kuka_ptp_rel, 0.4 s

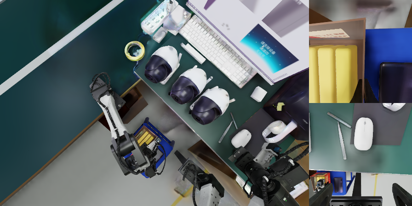R joints -9 54 50 -69 -2 -9, 184 -333 151, 29 -1 -96, -1 -100 1, 93. L joints -109 164 90 -26 -16 -109, -73 -42 -261, 32 7 -94, -1 -100 -8, 3. Camera 37 17 803, 11 10 -99, 67 -74 0

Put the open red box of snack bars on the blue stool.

R: GRIP(93.7)
L: PTP_REL {A1 0.05, A2 1.67, A3 1.03, A4 0.70, A5 -0.05, A6 0.10}
L: GRIP(0.8)
